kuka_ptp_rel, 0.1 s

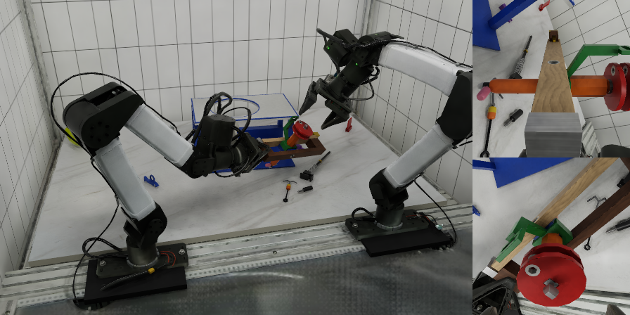R joints 25 58 67 -69 -18 49, 188 -160 233, 30 48 -83, -25 -80 -55, 69. L joints -63 71 21 35 -4 -61, 175 -25 157, 48 -84 -26, -32 -44 84, 24. Camera -759 259 685, 85 -19 -49, -22 -98 0

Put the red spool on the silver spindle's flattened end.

R: PTP_REL {A1 -0.39, A2 0.12, A3 0.41, A4 -0.58, A5 -0.19, A6 -0.33}
R: GRIP(69.0)
L: GRIP(0.0)
